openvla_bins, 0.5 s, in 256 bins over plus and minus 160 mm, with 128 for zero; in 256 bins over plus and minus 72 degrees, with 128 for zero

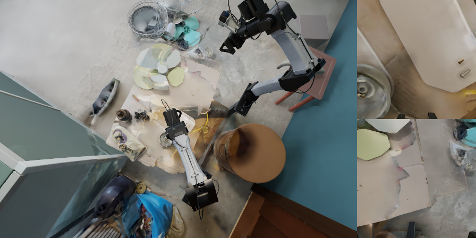R 225 -359 743, -39 -8 92, 54 -83 16, 92. L -7 61 879, 1 5 100, 91 -41 1, 21. Camera 974, 0 -17 -99

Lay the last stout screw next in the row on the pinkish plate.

128 128 128 128 128 128 255 95 158 135 125 122 49 60
